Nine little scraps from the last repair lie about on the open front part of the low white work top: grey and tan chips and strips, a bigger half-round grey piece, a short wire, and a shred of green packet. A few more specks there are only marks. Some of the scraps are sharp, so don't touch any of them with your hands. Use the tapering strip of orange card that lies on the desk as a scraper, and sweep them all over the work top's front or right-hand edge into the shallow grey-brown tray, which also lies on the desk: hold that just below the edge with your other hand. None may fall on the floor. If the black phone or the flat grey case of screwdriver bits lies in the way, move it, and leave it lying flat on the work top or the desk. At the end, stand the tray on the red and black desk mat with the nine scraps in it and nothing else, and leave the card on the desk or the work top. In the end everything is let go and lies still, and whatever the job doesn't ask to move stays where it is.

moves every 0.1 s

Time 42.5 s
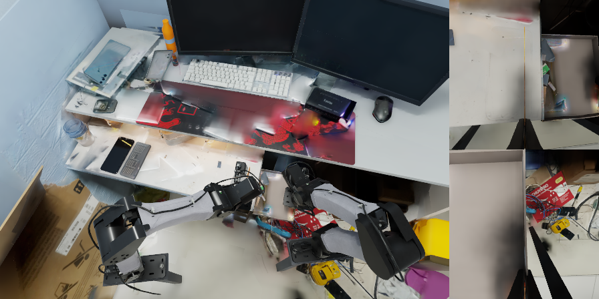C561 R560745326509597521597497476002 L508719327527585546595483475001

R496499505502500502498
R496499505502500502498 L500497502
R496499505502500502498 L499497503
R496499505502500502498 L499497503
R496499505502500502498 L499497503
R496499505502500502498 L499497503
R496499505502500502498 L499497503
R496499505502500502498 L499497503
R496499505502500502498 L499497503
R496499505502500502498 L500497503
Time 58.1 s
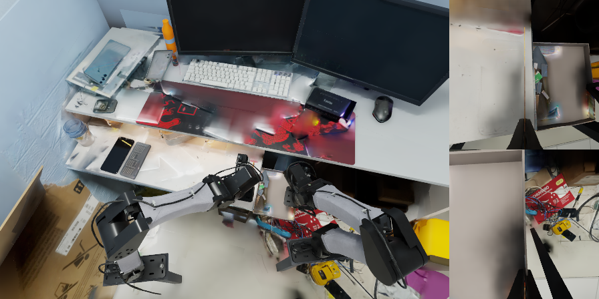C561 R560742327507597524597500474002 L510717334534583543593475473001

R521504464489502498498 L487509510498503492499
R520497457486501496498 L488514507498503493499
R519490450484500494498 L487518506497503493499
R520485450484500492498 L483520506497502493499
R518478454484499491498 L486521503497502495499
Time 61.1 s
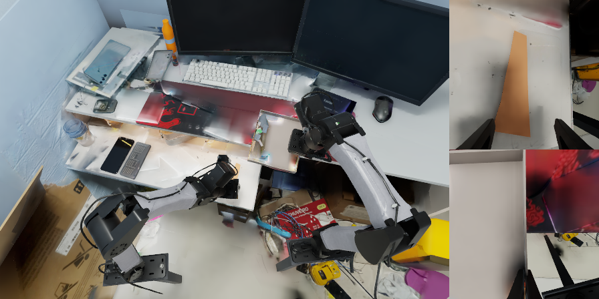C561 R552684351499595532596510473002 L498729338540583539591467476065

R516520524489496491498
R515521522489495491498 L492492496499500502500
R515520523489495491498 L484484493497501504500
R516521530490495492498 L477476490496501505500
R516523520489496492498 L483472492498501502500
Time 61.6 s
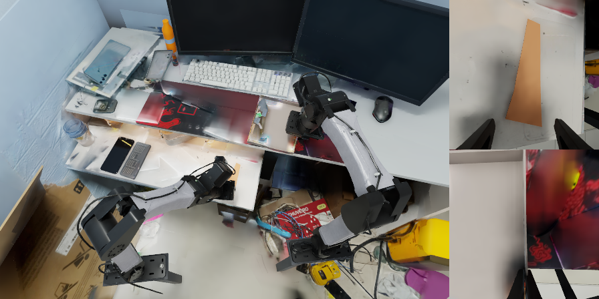C561 R553684367500595532596509472002 L493729336535587535593471478065

R516525519489496492498 L486459495
R515526521489496492498 L486453496502502498500
R515525520490496492498 L486455497502501498500
R516531518490496493498 L481454495502501498500
R515534515490496493498 L478457492
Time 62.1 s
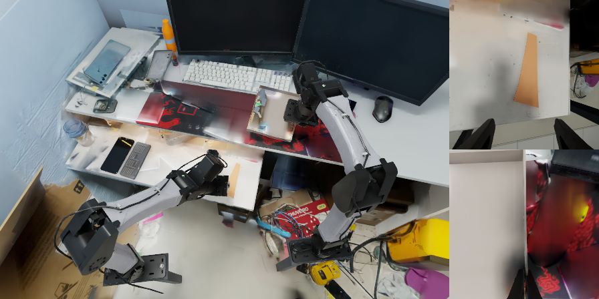C561 R553686379500594534596510472002 L488716335536586536593470477065

R515532512490496493498 L477463490
R514533505489496493498 L479464493501501497500
R514534496489496493498 L483466495502501496500
R514533490488496493498 L486469496503500496500
R514535488488496492498 L489471497504500496500
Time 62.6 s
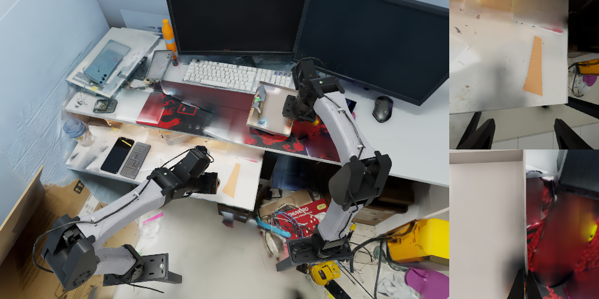C561 R553688385500593536596511473002 L480707333537586536593469478065

R514538485486497492498 L492473497504500496500
R515539483485497492498 L493474499504500496500
R515536483485497492498 L496478499503500496500
R515538481485497492498 L499481499503500497500
R515541480484497492498 L500483499503501497500
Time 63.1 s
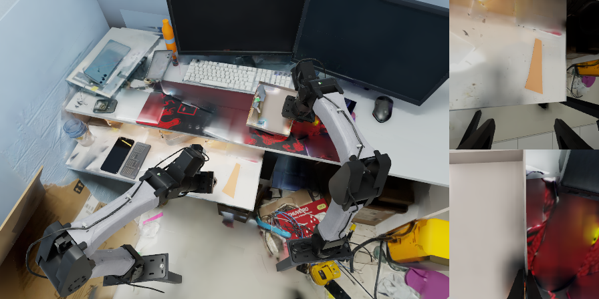C561 R553690386500593536596511473002 L478704333537585537592469478065

R516543478483497492498 L500484499503501497500
R516541478484497492498 L501484499503501497500
R515538479485497492498 L501483499503500496500
R515536480485497492498 L501485500503500497500
R515532481486497492498 L501490500502500498500
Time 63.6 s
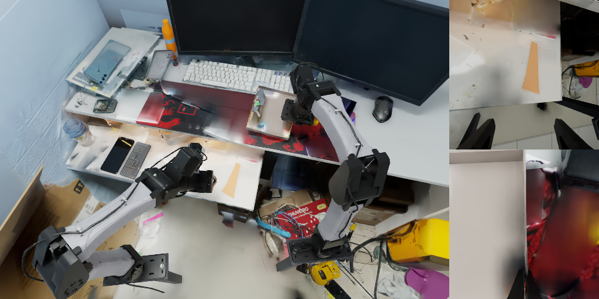C561 R553693385500594534596510472002 L478701333539583539592467477065

R515531481486497492498 L501497500
R515531480486497492498
R516531480486497492498 L500502499
R514528482487497493498
R512520486490498494498
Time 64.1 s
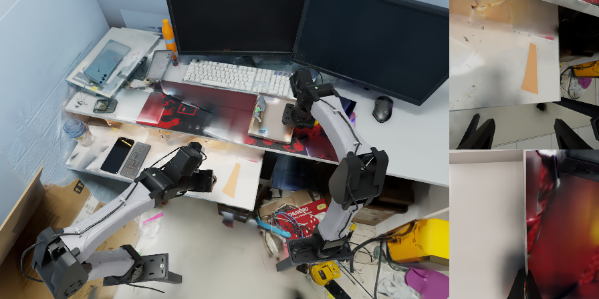C561 R555699383502596528596506474002 L478700333540583539591467476065

R508512489492498495498
R506506492495499496498
R504503494497500497498
R504502495497500497498
R504502495497500498498
R504502495497500498532
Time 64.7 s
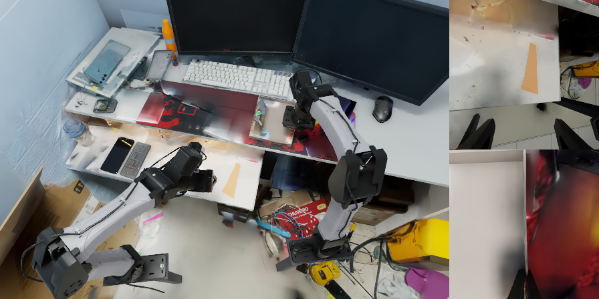C561 R556700382504597525597503475007 L478700333540583539591467476065

R504502496497500498532
R502502496498500499521
R494502499
R493502499
R494502499
R496485492496500502500
R498468485493500501500
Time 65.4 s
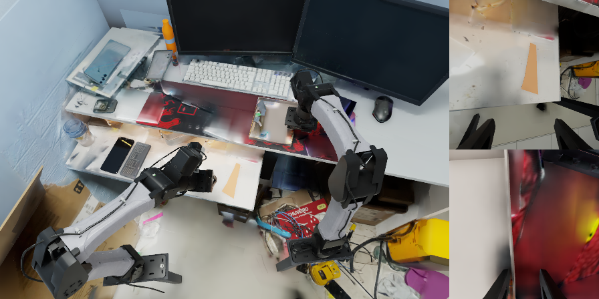C561 R559700380508597521597497475033 L478700333540583539591467476065

R501453478495500501500
R502443474
R504442471504500503500
R506439471509500503500
R504448480511500504500
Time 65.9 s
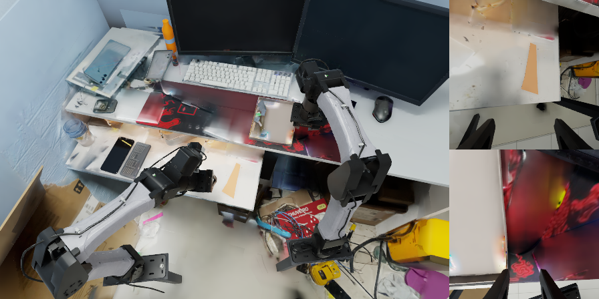C561 R560688373509599514597495475033 L478700333540583539591467476065

R502459488511500503500
R500473496509501503500
R500481500508501503500
R499481502508501503500
R499481503509501503500
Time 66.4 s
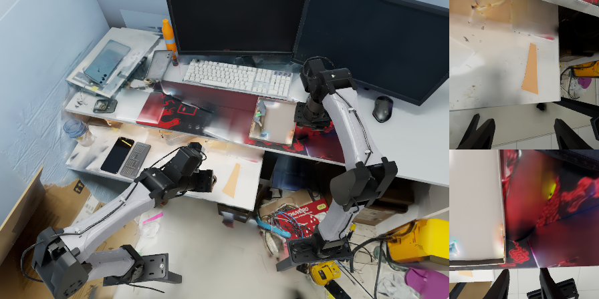C561 R561682369509598516597496476033 L478700333540583539591467476065

R500481503509501503500
R500484503508501502500
R500489504506501501500
R499496504
R499502504
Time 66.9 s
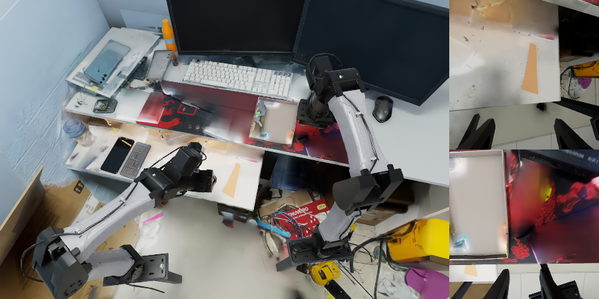C561 R561676368506597523597499475033 L478700333540583539591467476065

R499503504
R499503504
R499503503
R499503503
R499503502
R499503501
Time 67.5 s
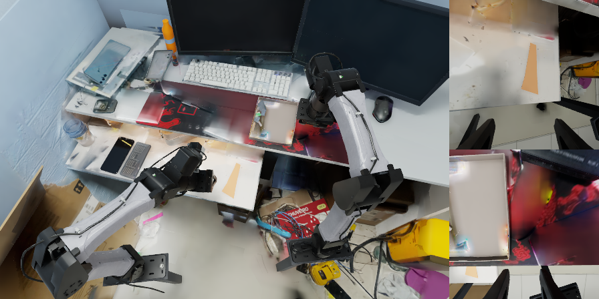C561 R561676369506597524597500475033 L478700333540583539591467476065

R499503500
R499503500
R500503500
R500503500
R500503500
R500503500
R500503500
R500503500
R500503500
R500502500
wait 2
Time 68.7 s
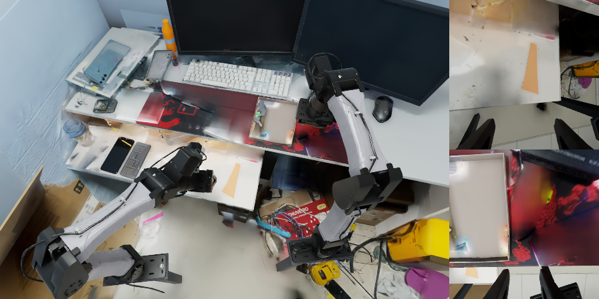C561 R561677370506597523597500475033 L478700333540583539591467476065

hold
hold
hold
hold
hold
